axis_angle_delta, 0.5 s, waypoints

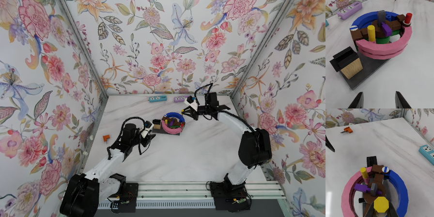R 398 -70 213, 25 86 -44, 96 -28 -1, 13. L 284 130 142, 56 -67 -48, -76 -65 2, 36. Camera -128 70 892, 63 -1 -77, -1 -100 0

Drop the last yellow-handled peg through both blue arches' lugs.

right position: 1.0 0.4 -1.4; rotation: 0.88 -0.47 0.09 3.5; gripper: 0.0
left position: -0.1 -0.1 0.1; rotation: 0.10 -0.81 -0.57 1.2; gripper: 3.6
